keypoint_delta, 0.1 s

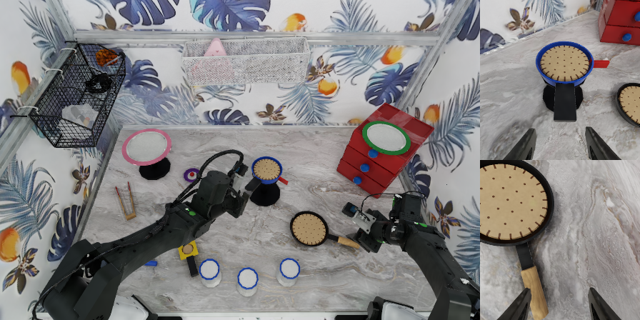R 355 807 379, -32 82 48, 57 -24 78, 59. L 11 710 454, 52 51 68, 79 0 -61, 52. Camera 874, 0 78 62, 100 -1 0

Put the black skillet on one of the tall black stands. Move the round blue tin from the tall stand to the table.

R500495493504502489486504490 L503495501499498501507498497
